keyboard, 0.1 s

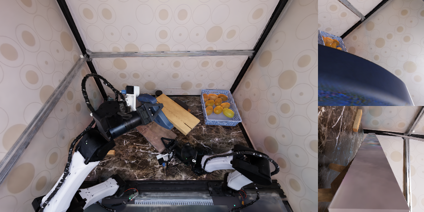R 21 731 350, -72 12 69, -14 -99 4, 19. L -6 386 320, 82 7 57, 39 -79 -47, 28. Camera 891, -1 76 65, 100 1 0

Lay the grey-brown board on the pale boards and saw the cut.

R> r3 x19 L> x28
